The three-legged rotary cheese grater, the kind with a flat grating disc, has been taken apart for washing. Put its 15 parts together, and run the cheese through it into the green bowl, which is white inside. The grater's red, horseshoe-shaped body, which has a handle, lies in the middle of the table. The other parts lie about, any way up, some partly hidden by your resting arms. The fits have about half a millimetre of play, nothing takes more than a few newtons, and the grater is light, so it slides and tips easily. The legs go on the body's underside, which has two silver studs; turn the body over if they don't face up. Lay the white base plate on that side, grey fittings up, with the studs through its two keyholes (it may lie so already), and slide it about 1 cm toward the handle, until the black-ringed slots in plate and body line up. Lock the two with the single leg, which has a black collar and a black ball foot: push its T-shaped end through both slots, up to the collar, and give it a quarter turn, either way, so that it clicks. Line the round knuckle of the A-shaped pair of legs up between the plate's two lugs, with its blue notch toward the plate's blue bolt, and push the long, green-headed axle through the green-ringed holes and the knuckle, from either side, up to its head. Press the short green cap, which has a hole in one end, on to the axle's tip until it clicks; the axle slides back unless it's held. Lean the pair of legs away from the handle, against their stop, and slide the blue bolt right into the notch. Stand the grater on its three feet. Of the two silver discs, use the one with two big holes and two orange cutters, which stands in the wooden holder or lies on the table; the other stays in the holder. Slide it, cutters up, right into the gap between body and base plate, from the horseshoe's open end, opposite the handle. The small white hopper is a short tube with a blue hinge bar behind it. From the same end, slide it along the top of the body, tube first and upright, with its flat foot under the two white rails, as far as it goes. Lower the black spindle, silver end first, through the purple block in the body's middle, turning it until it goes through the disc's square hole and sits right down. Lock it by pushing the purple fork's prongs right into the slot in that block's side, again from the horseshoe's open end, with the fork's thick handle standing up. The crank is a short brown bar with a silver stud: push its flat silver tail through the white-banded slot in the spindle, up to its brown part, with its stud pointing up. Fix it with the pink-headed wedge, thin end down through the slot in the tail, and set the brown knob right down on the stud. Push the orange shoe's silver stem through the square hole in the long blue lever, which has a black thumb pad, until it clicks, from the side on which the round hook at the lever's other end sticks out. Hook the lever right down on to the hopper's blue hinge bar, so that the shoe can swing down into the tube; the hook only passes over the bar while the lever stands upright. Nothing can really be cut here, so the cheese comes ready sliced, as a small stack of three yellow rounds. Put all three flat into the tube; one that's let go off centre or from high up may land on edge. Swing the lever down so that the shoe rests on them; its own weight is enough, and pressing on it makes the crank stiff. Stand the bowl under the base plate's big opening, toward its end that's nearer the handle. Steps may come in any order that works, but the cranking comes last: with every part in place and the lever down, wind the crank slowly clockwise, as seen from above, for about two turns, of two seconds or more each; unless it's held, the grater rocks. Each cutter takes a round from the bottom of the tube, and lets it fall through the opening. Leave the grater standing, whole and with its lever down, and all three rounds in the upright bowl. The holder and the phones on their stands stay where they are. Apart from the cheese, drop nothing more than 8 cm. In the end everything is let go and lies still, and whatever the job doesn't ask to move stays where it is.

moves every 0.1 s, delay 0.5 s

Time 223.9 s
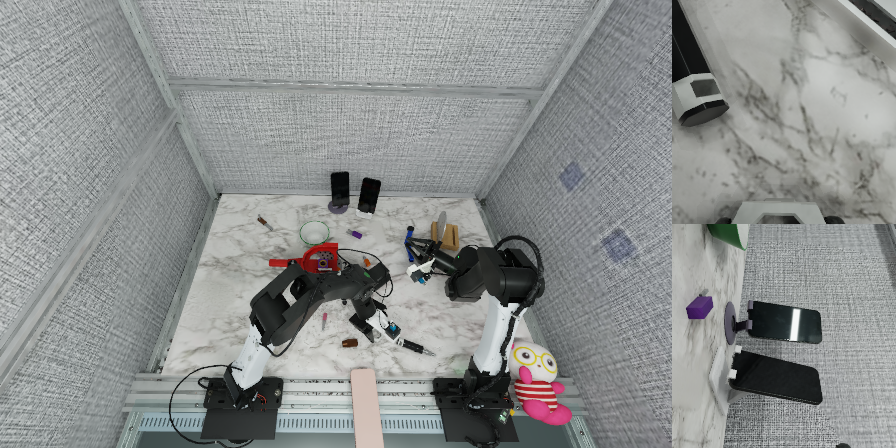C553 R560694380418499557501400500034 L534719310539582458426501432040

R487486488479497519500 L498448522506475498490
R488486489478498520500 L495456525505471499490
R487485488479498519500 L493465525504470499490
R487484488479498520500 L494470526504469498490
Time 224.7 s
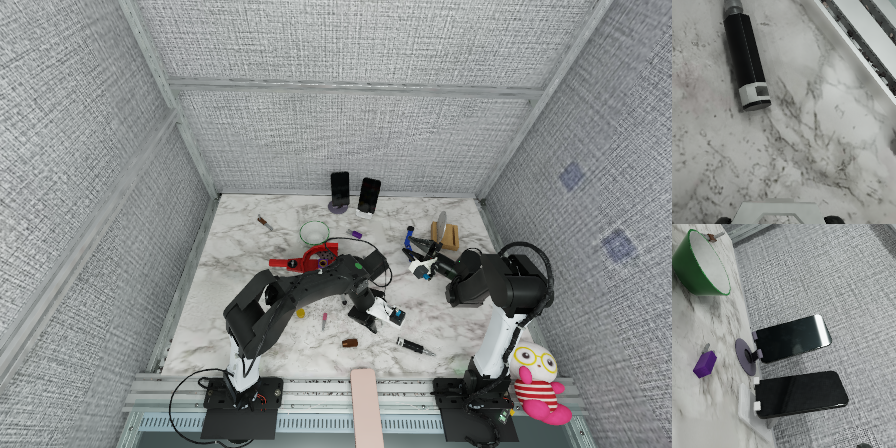C553 R556687373418497557528411536044 L531700313548583471448500415040

R488487489477498520500 L500466530503469490490
R488489489476498520500 L500465531503469489490
R489490490476498520500 L500464531503470487490
R489489490476498519500 L500463532503470486490
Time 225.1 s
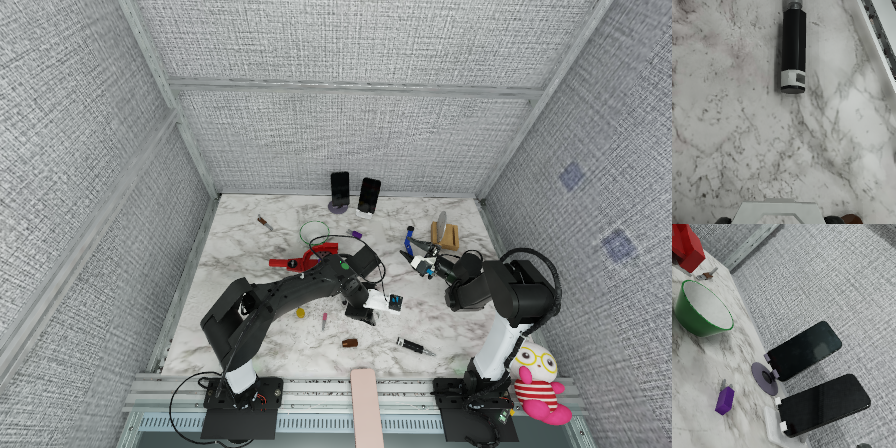C553 R553682369418494557542427553044 L529694318554582484473499404040

R489489489476498519500 L500463532503470484490
R489490489476498519500 L500462532502470483490
R489491489476498520500 L500461532502471482490
R489492490475498520500 L501459533502471481490
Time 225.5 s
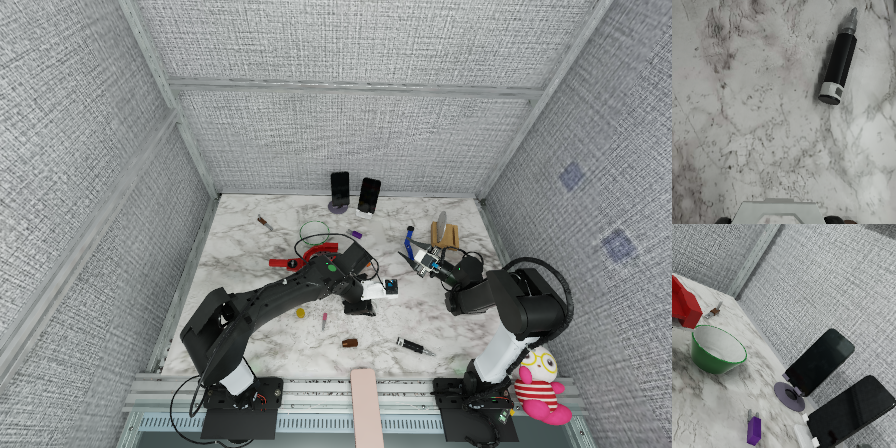C553 R550677365418492557552448568044 L527688322561579498501498400040

R489492490475498519500 L501459533502472480490
R489490490476498519500 L500458533502472479490
R489490490476499519500 L499457533502472477490
R490492490475499519500 L499456532502473476490
